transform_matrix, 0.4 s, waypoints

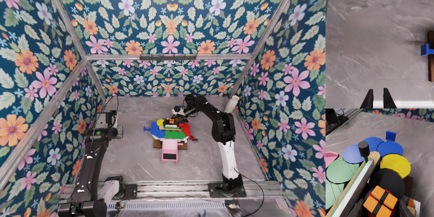R 392 -17 128, -28 83 -48, 95 30 -2, 41. L 269 316 212, 57 0 -82, 0 -100 0, 14. Camera -119 62 883, 64 -1 -77, -1 -100 0
right matrix: -0.127 0.952 -0.277 0.392 0.464 0.304 0.832 -0.017 0.877 -0.023 -0.480 0.128; gripper: 0.041
left matrix: 0.823 0.004 0.568 0.269 0.002 -1.000 0.004 0.316 0.568 -0.003 -0.823 0.212; gripper: 0.014

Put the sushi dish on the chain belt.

right matrix: -0.133 0.953 -0.272 0.395 0.463 0.302 0.833 -0.016 0.877 -0.015 -0.481 0.125; gripper: 0.036
left matrix: 0.824 0.003 0.567 0.269 0.000 -1.000 0.005 0.316 0.567 -0.004 -0.824 0.212
